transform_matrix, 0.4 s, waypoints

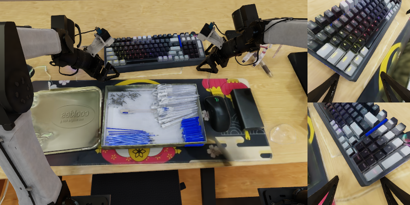R 489 -119 19, 22 60 -77, 87 -48 -12, 95. L 453 236 25, 28 -58 -76, -73 -64 22, 95. Camera 20 100 575, 47 -4 -88, -4 -100 2
right matrix: 0.440 0.870 0.221 0.489 0.641 -0.477 0.601 -0.119 0.629 -0.123 -0.768 0.019; gripper: 0.095
left matrix: 0.618 -0.734 0.281 0.453 -0.500 -0.643 -0.580 0.236 0.607 0.218 -0.764 0.025; gripper: 0.095

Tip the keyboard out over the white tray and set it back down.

right matrix: 0.387 0.906 0.174 0.487 0.614 -0.394 0.684 -0.084 0.688 -0.158 -0.708 0.074
left matrix: 0.545 -0.807 0.227 0.454 -0.486 -0.524 -0.699 0.200 0.684 0.271 -0.678 0.084
